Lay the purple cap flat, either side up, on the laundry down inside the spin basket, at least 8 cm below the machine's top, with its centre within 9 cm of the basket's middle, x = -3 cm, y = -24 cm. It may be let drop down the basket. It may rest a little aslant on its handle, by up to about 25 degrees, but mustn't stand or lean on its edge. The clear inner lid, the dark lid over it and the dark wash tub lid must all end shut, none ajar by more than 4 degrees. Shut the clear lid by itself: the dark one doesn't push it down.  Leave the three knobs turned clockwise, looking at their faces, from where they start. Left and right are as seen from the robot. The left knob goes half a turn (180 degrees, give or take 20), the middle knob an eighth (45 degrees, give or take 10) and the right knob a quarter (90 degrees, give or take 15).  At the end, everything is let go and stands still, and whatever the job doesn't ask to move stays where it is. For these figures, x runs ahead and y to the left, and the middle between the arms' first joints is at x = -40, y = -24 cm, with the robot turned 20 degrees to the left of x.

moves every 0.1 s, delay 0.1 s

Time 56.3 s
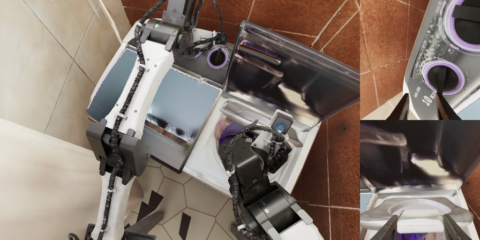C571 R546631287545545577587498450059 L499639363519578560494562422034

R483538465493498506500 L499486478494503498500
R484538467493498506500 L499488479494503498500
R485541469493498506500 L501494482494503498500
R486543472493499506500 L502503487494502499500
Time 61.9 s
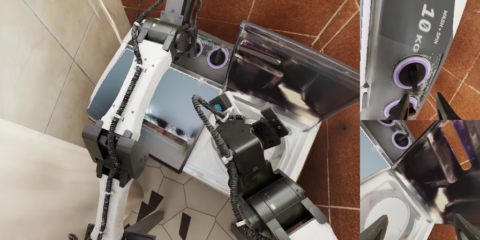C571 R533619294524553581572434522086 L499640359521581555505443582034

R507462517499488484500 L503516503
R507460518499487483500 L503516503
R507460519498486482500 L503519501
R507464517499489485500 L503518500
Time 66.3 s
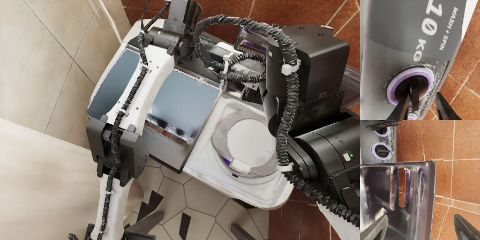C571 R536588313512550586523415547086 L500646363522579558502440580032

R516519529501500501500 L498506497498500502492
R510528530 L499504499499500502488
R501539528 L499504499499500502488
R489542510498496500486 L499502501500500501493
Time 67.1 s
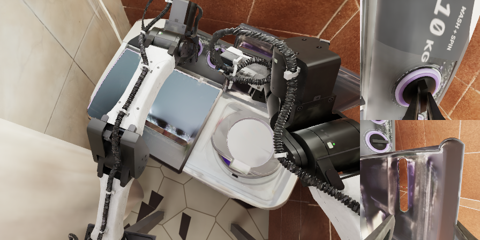C571 R540597315514549586523414545066 L500648361522581555510442581011

R473517464 L500500503512538528500
R479521464 L500500503513541530500
R481524463498503501500 L500500503513542531500
R481525463498503501500 L500500503514542531500
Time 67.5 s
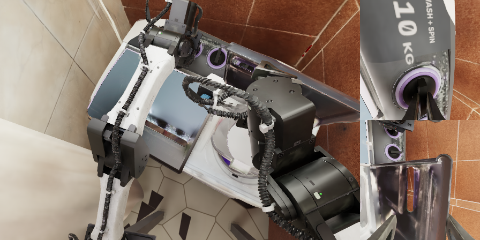C571 R531597303510547588522413544064 L500648361522581555550443565011

R482527462498504501500 L500501503514543531500
R483528461497504500500 L500501503514543531500
R491524472497504500500 L501501503511532523500
R494528474497505500500 L501501503511532523500
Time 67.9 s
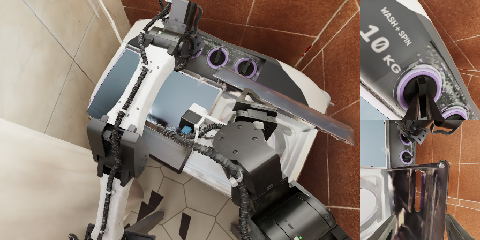C571 R523601291508547588522413545064 L500648361521581555584457532010

R494533474497505500500 L501501503511535525500
R489540468496504500500 L501501503513539528500
R488545470496503500509 L501501503510529521500
R492544474497505501509 L501501503507519513500
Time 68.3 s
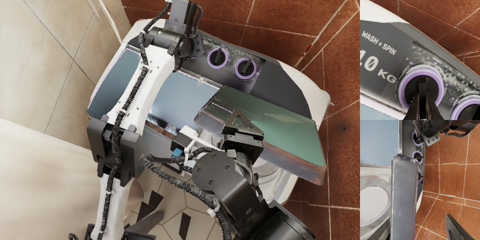C571 R519609282508550586522415547066 L500648361521581555597476498009

R495546477497506502506 L501501503504510506500
R499533485499506502500 L501500502503505503500
R500534489499505503509 L502500502502503501500
R499537491499505504509 L502500502
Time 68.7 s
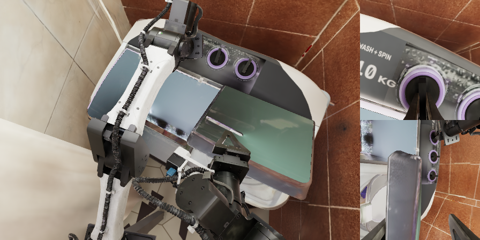C571 R516621275509555583522418552075 L500648361521581555598484487009

R497546489497504504505 L501500502
R497537491498503503500 L501500502
R497539494497503503512 L501501502
R496545496496503504512 L502500502
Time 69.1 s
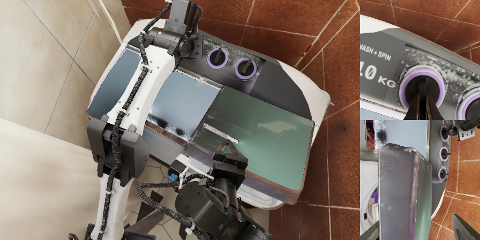C571 R516630272509557581526420554084 L500648361521581555598484486009

R496555495493502504506 L502500502
R496558496493501504500 L500492500501501500512
R497552498494501504500 L499485498501501500512
R497544499495501505500 L498479496501500499508
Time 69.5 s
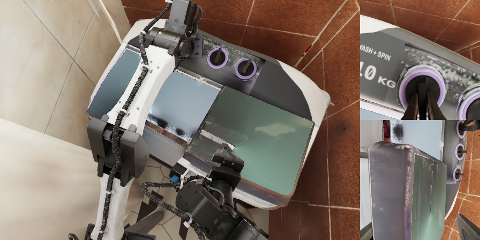C571 R515643271508563578528424558093 L500648361521581555598485485016

R498534500496502505500 L498476495
R499529501497502504500 L498472494501499499510
R499527501498502504500 L498468493502499499510
R500527501498502503500 L498465494503499498506
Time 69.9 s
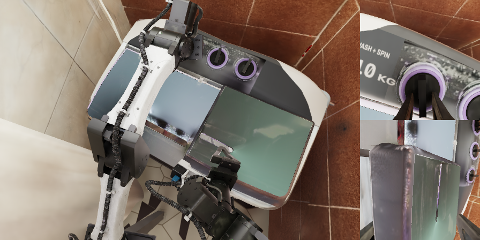C571 R515651270506566575530427562093 L500648360520582553598486485027

R501525501498502503500 L497463496504499498500
R501522501498502502500 L497460496504499498500
R501521500498502502500 L497458495504499498500
R502519500 L498457496505499497500
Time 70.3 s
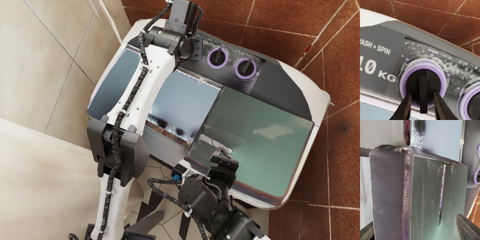C571 R514655271505567574531429563093 L499649358519584551598486485030

R502517500 L499453499507499496506
R503515499 L500450501508499496506
R503514499 L501449502509499496500
R503513499 L502448503510499495500
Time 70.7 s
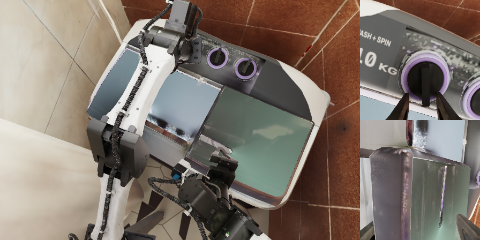C571 R514656271505568573531429563093 L498649356518586548598487486035

R503513499 L502449504510499495500
R503511499 L501450504510499495500
R503507499 L502450504510499495500
R502504499 L502450504510499495500
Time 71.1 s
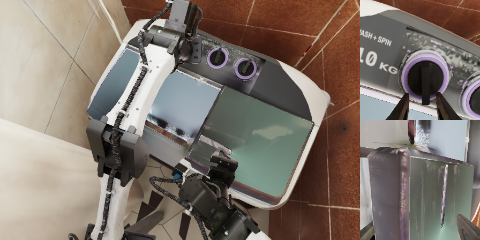C571 R514659271505568573533430563093 L498649356518586548598487486035

R502502499 L502451504510499495500
R502502498 L501455504509499496500
R502502499 L501466503507499496500
R501502499 L501484502503499498500
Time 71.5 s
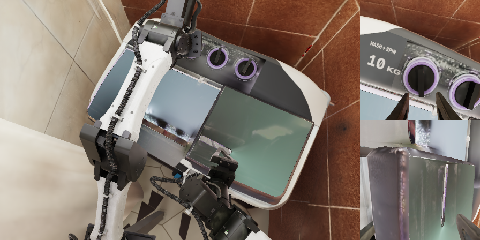C571 R514659271505568573534430563093 L499638357521581554598486484035

R501501499 L500503500
L501512501
L500515500497499501500
L500515500497500501500
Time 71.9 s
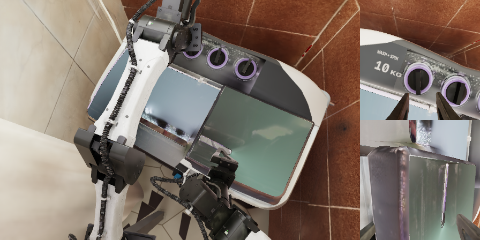C571 R515660271505568573533430563093 L499633357522579558598484484035

L500514500
L499514500
L500514500
L500514500
L500513500
L500511500
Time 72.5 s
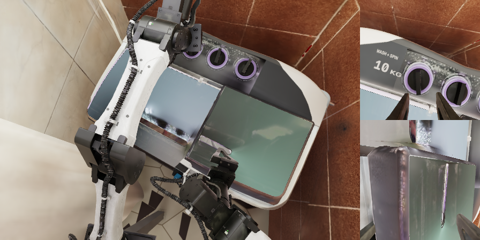C571 R515660271505568573533430563093 L499634358522579557598484485035

L500506499
L500502499
hold
hold
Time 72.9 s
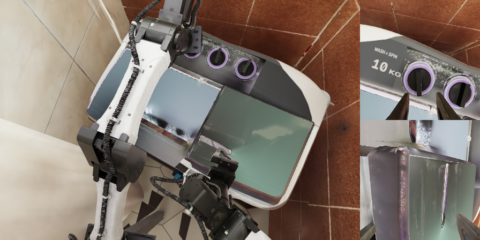C571 R515660271505568573533430563093 L499636358521580556598485485035

R498498495 L513501491500504501500
R496497490 L526500484500508502500
R493495486 L536496479501511502500
R494489484 L546484477504514501500
R496482484 L547481475505515501500
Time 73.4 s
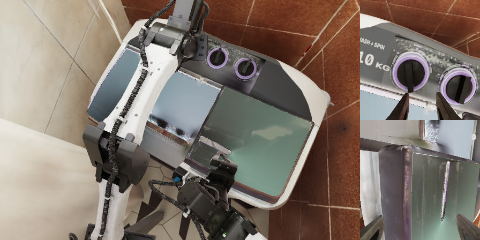C571 R514661268507570571531431565093 L505642353522583551597486480035

R499476485503501503500 L543478476506514501500
R505468481503501503500 L527476485506510500500
R511464478502501503500 L514471494507506499500
R512468480 L504468501507503498500
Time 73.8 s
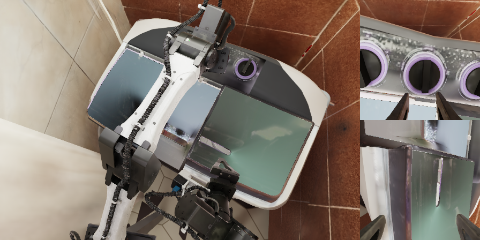C571 R515655262506569572532430564093 L518645345526585546594489469035

R517469480 L500468503507502498500
R520470480 L500468504507502498500
R520468480 L500468504507502498500
R514472485 L500468503507501497500
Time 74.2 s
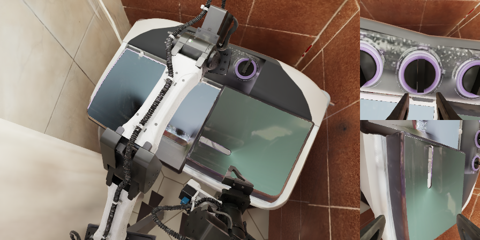C571 R521647256506569572533430563093 L518644345526585546594489467035

R511476487 L499472502506500497500
R510479488 L499478502504500498500
R509478489 L499489502
R507477491 L499502502
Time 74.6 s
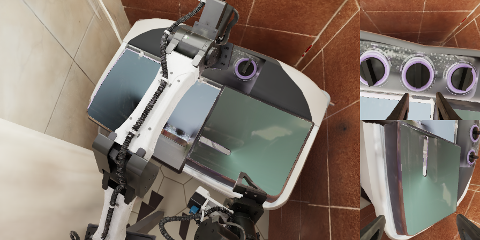C571 R525642252507569572532430564093 L519635345529581551593489465035

R505479493 L498510500
R504482494 L498511500
R503483494 L498511500
R502482495502500502500 L498511500
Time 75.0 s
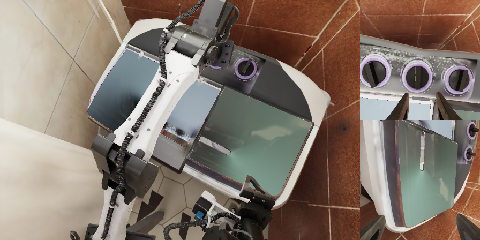C571 R528639250508569572532430564093 L519634346529580552593489465035

R501481495503500503500 L499511499
R501482496503500503500 L500510499
R500485497503500503500 L500510499
R499486499503500503500 L500510499
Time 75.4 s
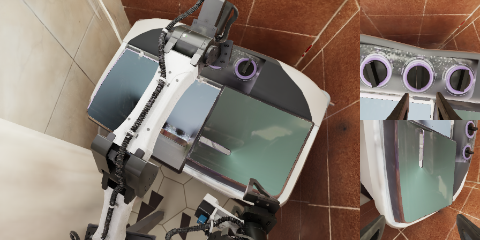C571 R529637249508569572532430564093 L518634346529581552593489465035

R497487500502499503500 L500509500
R497487500503499503500 L500509500
R496487501503499504500 L500509500
R496487501503499504500 L500508500
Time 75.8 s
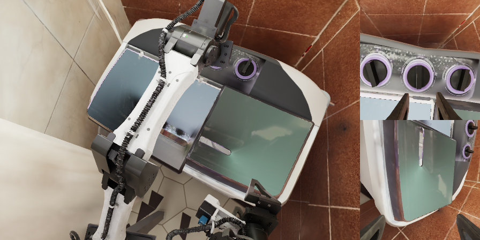C571 R530637248508569572532430564093 L518635346529581551593489465035

R497489501502499503500 L500506500
R497494500 L500504500
R499498499 L500502500
hold
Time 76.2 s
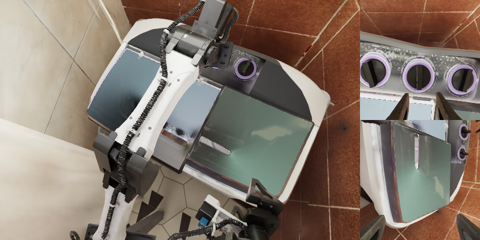C571 R529634249505568573534430563093 L518636346528581551593489465035

hold
hold
hold
L502508504
L503514507501501500500
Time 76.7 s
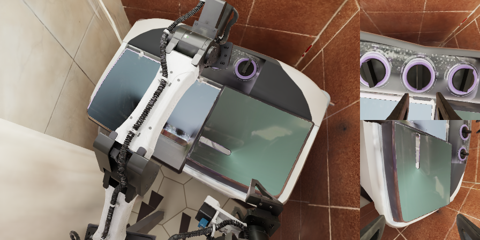C571 R529634248506568573533430563093 L518637346528582550593489465035

L504518510
L504513511
L505507513504501499500
L506501513505502498500
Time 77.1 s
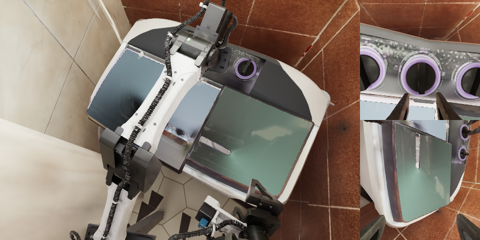C571 R529634248506568573533430563093 L518644346526584547593490466035

L506499513506502498500
L506497512506501497500
L507497512506501497500
L506499511505501497500
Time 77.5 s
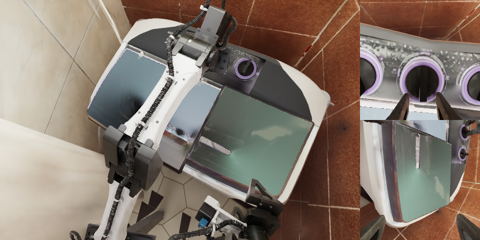C571 R529634248506568573533430563093 L518646347526584547593490465035

L506499511505501498500
L505499510505501498500
L505498509504501498500
L505495508505501498487
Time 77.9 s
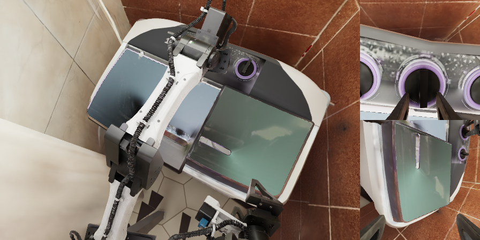C571 R529634248506568573533430563093 L519648348527584548593490465035

L505495508505501498487
L506496507504501498493
L508495506504502497500
L509495506504502497500
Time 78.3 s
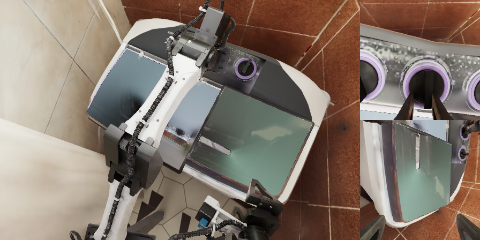C571 R529634248506568573533430563093 L518648349525584549594491466023

L509495506504502497500
L508495506504502497486
L508495506504502497486
L506496505504501498492
L503496506503500499500
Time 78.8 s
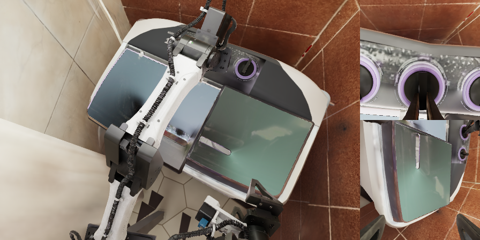C571 R529634248506568573533430563093 L519647349528583549593490464010

L502497505503500499500
L503497505503500499500
L502497506508513507500
L502497505512526516500
L502497505516537523500
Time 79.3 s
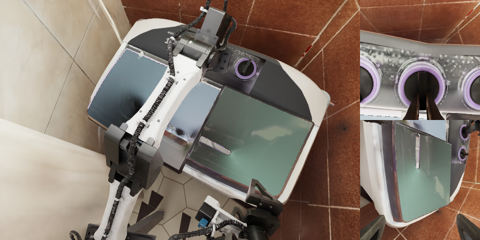C571 R529634248506568573533430563093 L519647349528583549591494459010

L503497505519544526500
L503497505520547528500
L503497504520549529500
L503497504515536522500
